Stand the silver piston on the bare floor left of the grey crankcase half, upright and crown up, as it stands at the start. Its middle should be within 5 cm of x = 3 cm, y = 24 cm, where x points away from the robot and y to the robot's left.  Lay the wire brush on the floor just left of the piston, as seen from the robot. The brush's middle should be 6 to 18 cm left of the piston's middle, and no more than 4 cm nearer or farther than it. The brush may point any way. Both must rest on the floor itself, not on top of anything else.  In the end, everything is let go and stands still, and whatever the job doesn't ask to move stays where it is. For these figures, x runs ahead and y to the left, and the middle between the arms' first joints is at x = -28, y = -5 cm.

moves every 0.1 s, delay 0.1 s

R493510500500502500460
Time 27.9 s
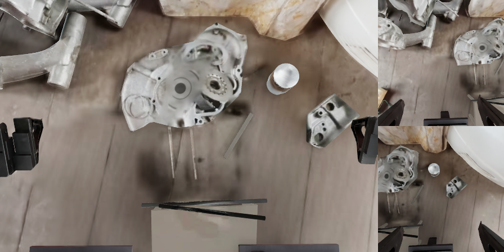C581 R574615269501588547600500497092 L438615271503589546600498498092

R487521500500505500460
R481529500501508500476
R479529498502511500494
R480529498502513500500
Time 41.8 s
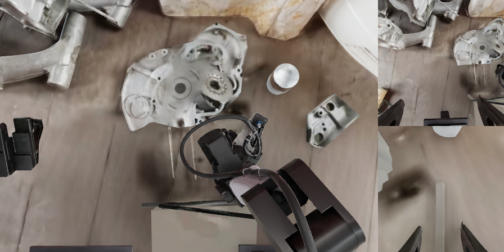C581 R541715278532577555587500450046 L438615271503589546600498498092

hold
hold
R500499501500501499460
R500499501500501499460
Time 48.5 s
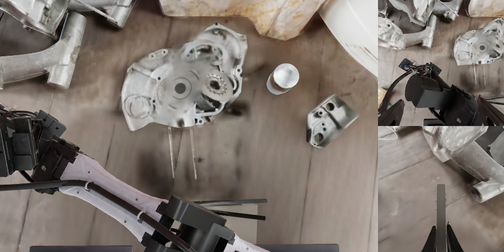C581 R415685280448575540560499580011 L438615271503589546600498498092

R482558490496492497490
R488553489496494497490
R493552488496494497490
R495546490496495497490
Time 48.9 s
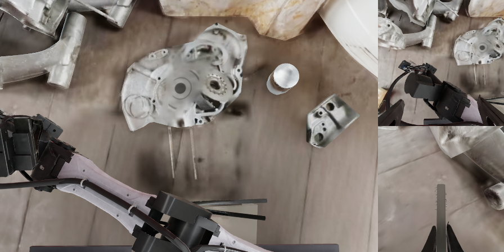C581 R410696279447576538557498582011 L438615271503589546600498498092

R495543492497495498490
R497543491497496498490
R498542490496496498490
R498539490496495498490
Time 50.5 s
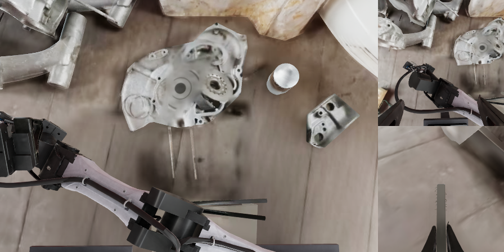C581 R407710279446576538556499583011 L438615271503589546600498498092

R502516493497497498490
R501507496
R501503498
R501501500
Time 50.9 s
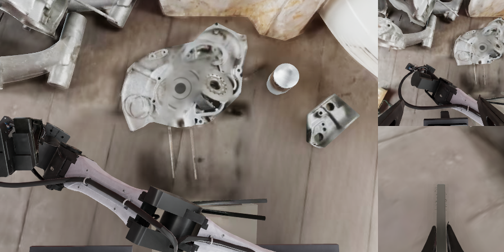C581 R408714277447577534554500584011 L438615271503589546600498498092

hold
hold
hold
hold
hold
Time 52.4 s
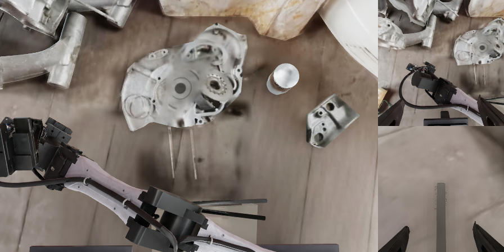C581 R408715276447578533553500585084 L438615271503589546600498498092

R511449502500502501500
R518426503501503501500
R511428506502503504500
R516421508503505506500
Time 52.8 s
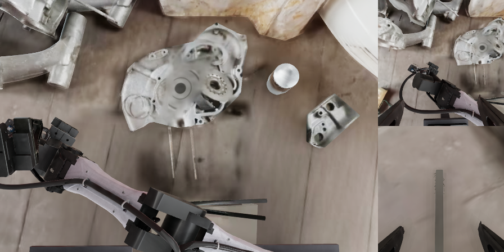C581 R413709274451581531553499585091 L438615271503589546600498498092

R531428509502507504500
R542443510501509502500
R543449515502511503500
R543455515502511503500
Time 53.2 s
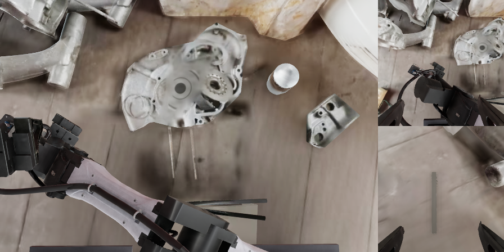C581 R422693274452581533556500583091 L438615271503589546600498498092

R532465512502509503500
R533469510502509503500
R538471509502510503500
R545471509502511502500
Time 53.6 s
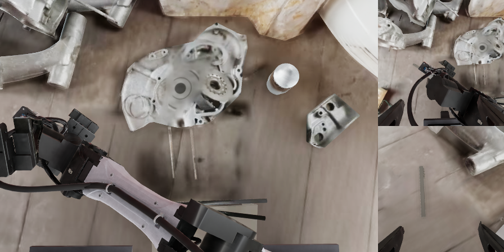C581 R433688275455582535561500579091 L438615271503589546600498498092

R535470512503510503500
R535471512503510504500
R539475510502510503500
R548478509501510502500
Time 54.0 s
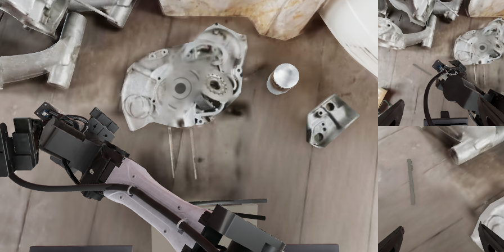C581 R444685276458583537566500575091 L438615271503589546600498498092

R537478510502509503500
R537478510503509503500
R539480508503509503500
R547482507502510502500
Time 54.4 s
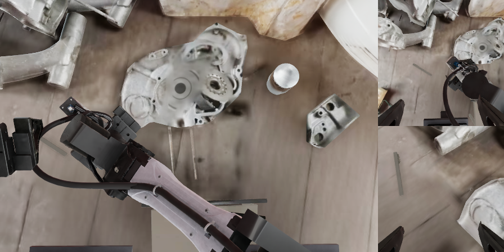C581 R456683277461583539571500571091 L438615271503589546600498498092

R537481509502509502500
R537481509502509502500
R541484508502509502500
R549486508502510501500
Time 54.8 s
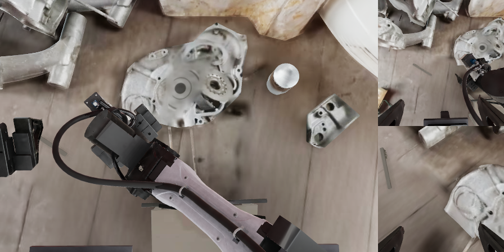C581 R468681278464584541575500566091 L438615271503589546600498498092

R538485508502509502500
R536485508502508502500
R539486507502508502500
R547488508502509502500
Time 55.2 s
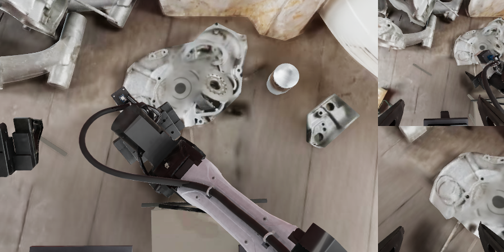C581 R480680280468585543580499560091 L438615271503589546600498498092

R537488506502507502500
R535488506502506502500
R537489506501506502500
R545490508501507501500
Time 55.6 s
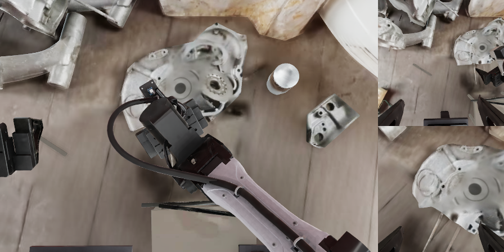C581 R492679283472585545585499553091 L438615271503589546600498498092

R535490506501505501500
R535492505501504501500
R538494504500504501500
R546495506500506500500
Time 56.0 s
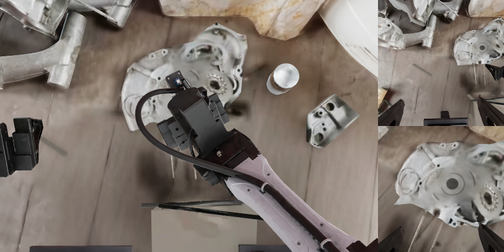C581 R503678287475585547588500547091 L438615271503589546600498498092

R535494504500504501500
R534495503500504500500
R537496503500504501500
R544496505500505500500
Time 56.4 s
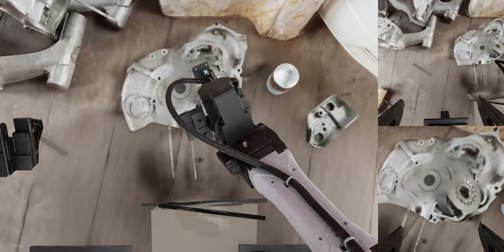C581 R515678290479585548591500541091 L438615271503589546600498498092

R534495503500504500500
R532496503500503500500
R535497503500503501500
R543497506500505501500
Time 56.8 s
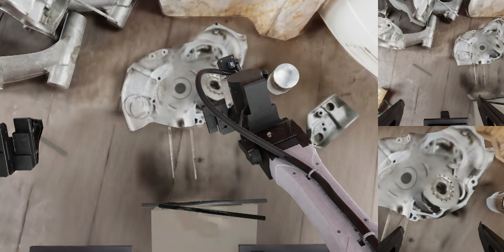C581 R527678294483586548594499535091 L438615271503589546600498498092

R533497502500503501500
R531499502500502501500
R534501503500502501500
R541503505499504500500
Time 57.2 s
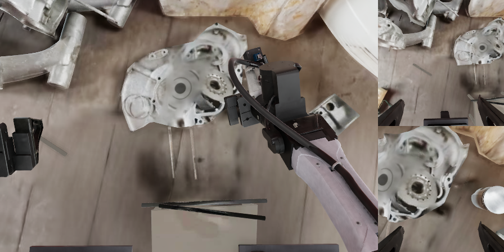C581 R539678297485586548596500529091 L438615271503589546600498498092

R531504503
R528509504499501500500
R530512507500501501500
R535514510500502501500
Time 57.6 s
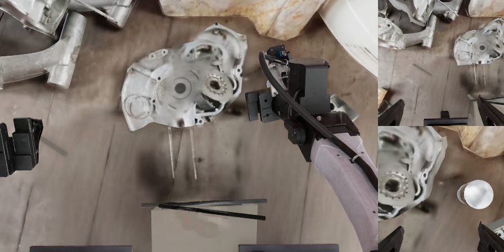C581 R550681299488587547597500525091 L438615271503589546600498498092

R527510509
R521508509
R517505512504499501500
R517505511504499501500
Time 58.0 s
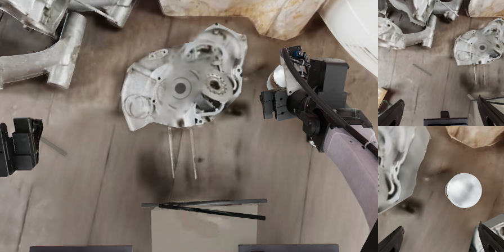C581 R559687300489589545597501522091 L438615271503589546600498498092

R515505509
R512503508
R510501508
R509499508503500500500
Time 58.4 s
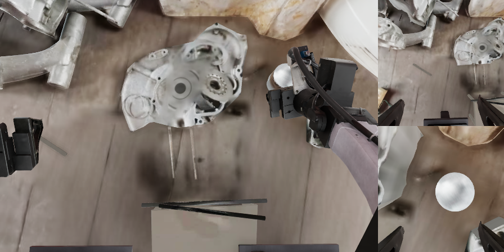C581 R564691301489589545597501522091 L438615271503589546600498498092

R509498508503500500500
R510498509503500500500
R510499509503500501500
R508498508503500501500
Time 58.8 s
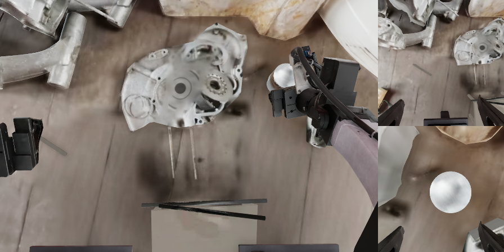C581 R566692302489589545597500523091 L438615271503589546600498498092

R505496507504500501500
R503494506504500501500
R503494505503500501500
R503495504
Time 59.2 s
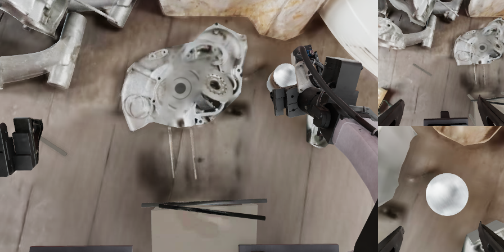C581 R566693303489588546597500523091 L438615271503589546600498498092

R503495504
R503495504
R502495504
R501496503
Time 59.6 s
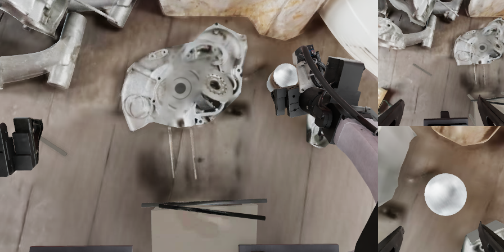C581 R567693303488588546597501523091 L438615271503589546600498498092

R500496503
R500497501
R500497501
R500498501
R500498501
R500498501
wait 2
R500508509
R499516516
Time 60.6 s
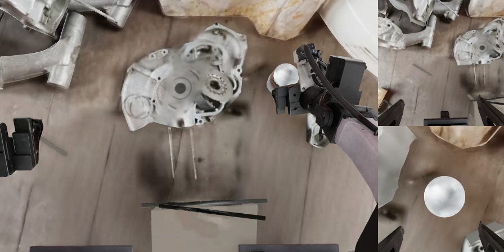C581 R567692304488587547597501523091 L438615271503589546600498498092

R498524519
R497527507496501500500
R497525503496501500500
R497521504497501500500
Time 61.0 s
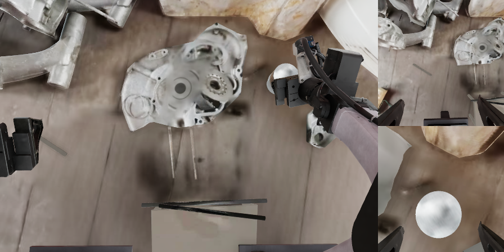C581 R568695310488586550597500523091 L438615271503589546600498498092

R496522506497501500500
R495522503496501500500
R495521501496501500500
R495519501497501500500
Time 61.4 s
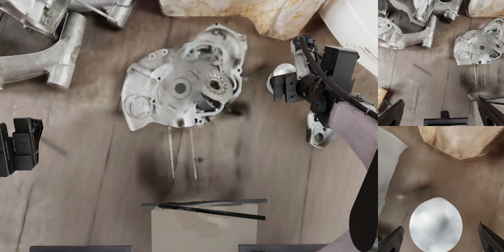C581 R568699313488586550597500523091 L438615271503589546600498498092

R496519502497501500500
R495519501497501500500
R495518500497501500500
R495516498496501500500
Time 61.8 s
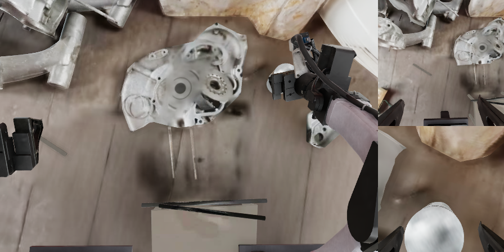C581 R568701315488586550597500523091 L438615271503589546600498498092

R496514497496501500500
R496513496496501500500
R496513495496501500500
R496514494496501500500
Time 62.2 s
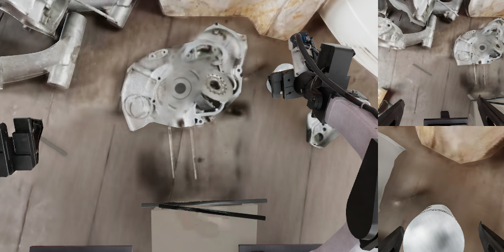C581 R568701316488585551597500523091 L438615271503589546600498498092

R496514494496501500500
R497512494496501499500
R499507496
R500503497
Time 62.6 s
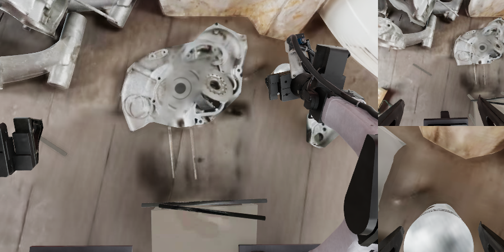C581 R567704315488587548597501523091 L438615271503589546600498498092

R500502498
R500502498
R500502498
R500501498
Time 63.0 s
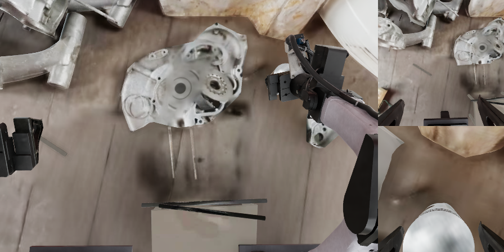C581 R567704315489587548598500522091 L438615271503589546600498498092

hold
hold
hold
R500500499500500500460
R500500499500500500460
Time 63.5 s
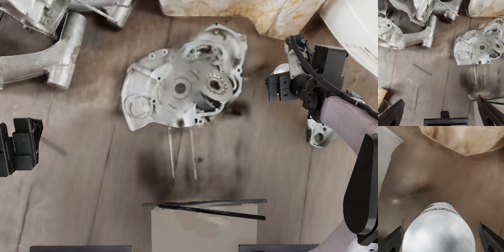C581 R567704314489587548598500522081 L438615271503589546600498498092

R500500499500500500460
R500500499500500500460
R500500499500500500460
R500500499500500500460
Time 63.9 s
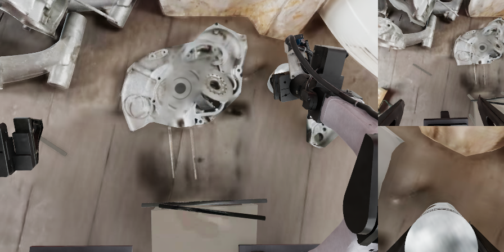C581 R567704314489587548598500522064 L438615271503589546600498498092

R499491499
R499482500
R496463501
R494443505
R492426513507500500490
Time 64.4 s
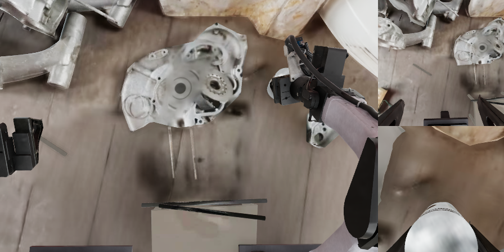C581 R566704309489591540598503522064 L438615271503589546600498498092

R495429526513500500490
R495423530515500500490
R492424522511501500490
R488419517509500500490
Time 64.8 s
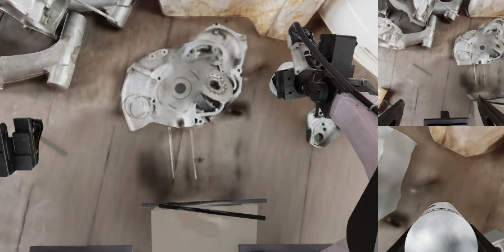C581 R564690310489591539597503522064 L438615271503589546600498498092

R491430520512500500490
R496445522514501500490
R500463516511501500490
R500472512508501500490
